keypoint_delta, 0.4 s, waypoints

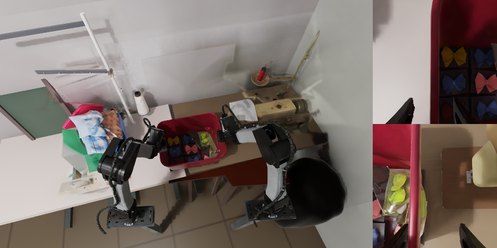R 184 1031 546, -12 86 49, 98 4 18, 60. L -175 1029 484, 5 86 51, 97 -16 18, 49. Camera 1184, -2 86 52, 100 3 0

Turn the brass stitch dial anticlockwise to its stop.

R526423465469478509482506501 L493437464540489512462504499
